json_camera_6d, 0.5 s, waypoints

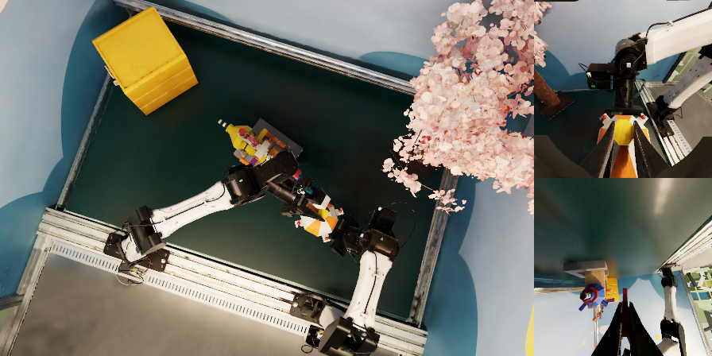R 155 140 1251, -70 -20 69, -48 84 -24, 10. L 139 88 1105, 81 53 24, -48 84 -24, 25. Camera 1404, 0 -13 -99
{"right": {"position": [0.155, 0.140, 1.251], "rotation": [0.533, 0.502, 0.682, -0.482, 0.842, -0.243], "gripper": 0.010}, "left": {"position": [0.139, 0.088, 1.105], "rotation": [0.329, -0.084, -0.941, -0.479, 0.843, -0.243], "gripper": 0.025}}

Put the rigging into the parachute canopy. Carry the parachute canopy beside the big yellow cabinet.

{"right": {"position": [0.155, 0.140, 1.251], "rotation": [0.533, 0.502, 0.682, -0.482, 0.842, -0.243], "gripper": 0.028}, "left": {"position": [0.139, 0.087, 1.105], "rotation": [0.330, -0.087, -0.940, -0.472, 0.847, -0.244], "gripper": 0.000}}
